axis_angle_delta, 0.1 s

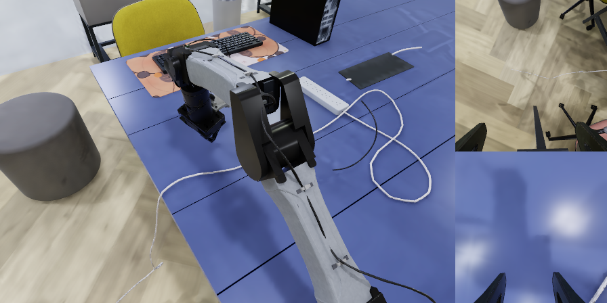R 511 -259 55, 21 -11 -97, -81 -57 -11, 50. L 272 442 323, 47 0 -88, -2 -100 0, 92. Camera -26 -204 565, 66 -14 -74, -21 -98 0

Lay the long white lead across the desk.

right position: -6.6 7.3 1.9; rotation: -0.54 0.19 -0.82 6.6; gripper: 5.0
left position: 0.0 0.0 0.0; rotation: 0.14 -0.96 -0.25 0.1
